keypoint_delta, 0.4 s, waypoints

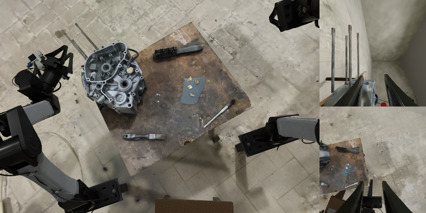R 265 530 383, -17 87 46, 95 1 33, 40. L -411 707 413, 39 7 92, 4 -100 6, 46. Camera 843, -9 96 27, 100 10 0

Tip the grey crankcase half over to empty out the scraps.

done
